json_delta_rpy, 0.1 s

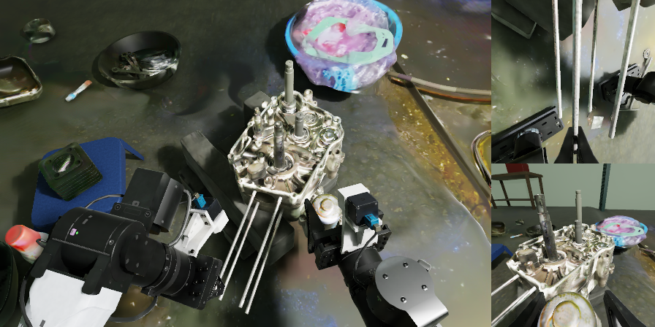R 248 -85 272, 94 32 -6, 32 -95 -1, 62. L 122 88 221, 5 -44 -90, -31 -86 40, 5. Camera -15 -7 738, 58 10 -81, 6 -99 -8

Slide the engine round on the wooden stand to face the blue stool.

{"right": {"position": {"x": -0.3, "y": 0.5, "z": 0.1}, "rotation": {"roll": -0.3, "pitch": -0.1, "yaw": 3.7}, "grip": 0.65}, "left": {"position": {"x": 0.0, "y": -0.4, "z": 0.0}, "grip": 0.00}}
